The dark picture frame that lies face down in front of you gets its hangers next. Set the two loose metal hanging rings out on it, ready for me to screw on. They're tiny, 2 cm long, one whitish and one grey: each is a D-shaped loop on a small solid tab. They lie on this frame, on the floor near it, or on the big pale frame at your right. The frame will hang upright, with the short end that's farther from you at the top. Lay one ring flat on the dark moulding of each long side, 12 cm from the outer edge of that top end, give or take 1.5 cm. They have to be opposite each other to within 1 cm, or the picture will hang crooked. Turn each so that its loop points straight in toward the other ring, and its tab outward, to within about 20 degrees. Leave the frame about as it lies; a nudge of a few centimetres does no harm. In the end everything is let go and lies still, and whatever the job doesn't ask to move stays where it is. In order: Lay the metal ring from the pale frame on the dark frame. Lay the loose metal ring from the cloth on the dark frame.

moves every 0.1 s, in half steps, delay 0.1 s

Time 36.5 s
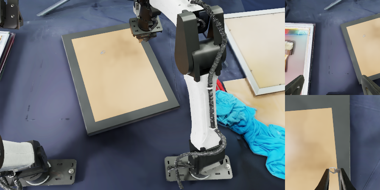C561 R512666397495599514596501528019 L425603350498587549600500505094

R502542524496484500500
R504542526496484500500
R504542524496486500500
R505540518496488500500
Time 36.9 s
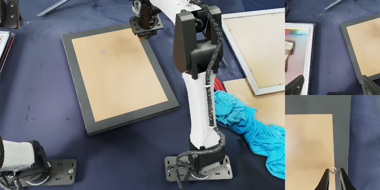C561 R512667400495599514594500533019 L425603350498587549600500505094

R501538512496490500500
R501538508496492500500
R499536510498494500500
R499538510
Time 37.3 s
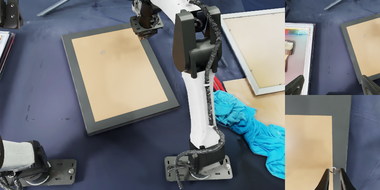C561 R513667401495599513594500535019 L425603350498587549600500505094

R499538510
R499534510
R499522512
R499506512
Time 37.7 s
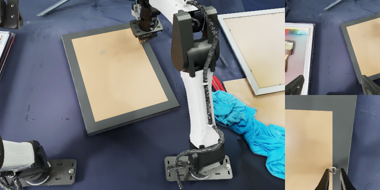C561 R513672400496599510593500537019 L425603350498587549600500505094

R497498512
R497496510
R498496506
hold
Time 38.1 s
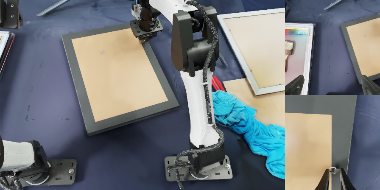C561 R513672402495599511593500537019 L425603350498587549600500505094

hold
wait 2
R506500498
R512500499
R518500499
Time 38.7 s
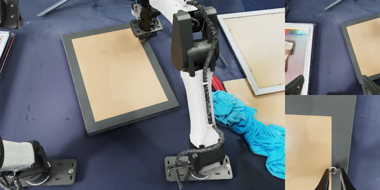C561 R513672402495599512593500537019 L425603350498587549600500505094

R518500499
R512500497
R504498494
R500500494
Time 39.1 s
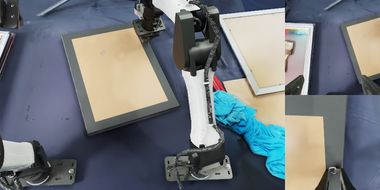C561 R515673403495599512593500537019 L425603350498587549600500505094

R501502492
R499502492
R498498494
R498494498
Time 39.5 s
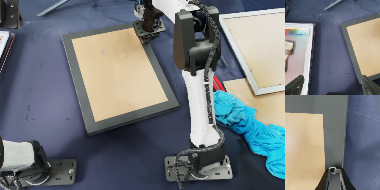C561 R515674402495599511593500537019 L425603350498587549600500505094

R498492498
R498494498
R498494498
R498494498
R500492498
R500492500
R500490500
